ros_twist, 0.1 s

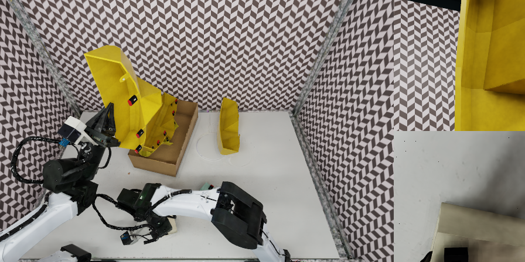R 130 74 56, 2 2 -100, 85 52 3, 28. L 298 165 468, 66 -39 65, -45 -89 -8, 3. Camera -117 -60 870, 64 1 -77, 0 -100 0

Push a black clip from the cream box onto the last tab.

right_twist: {linear: {x: -0.003, y: 0.001, z: -0.004}, angular: {x: -0.02, y: 0.01, z: 0.00}}
right_gripper: {position: 0.028}
left_twist: {linear: {x: 0.000, y: 0.000, z: 0.000}, angular: {x: 0.00, y: 0.00, z: 0.00}}
left_gripper: {position: 0.000}
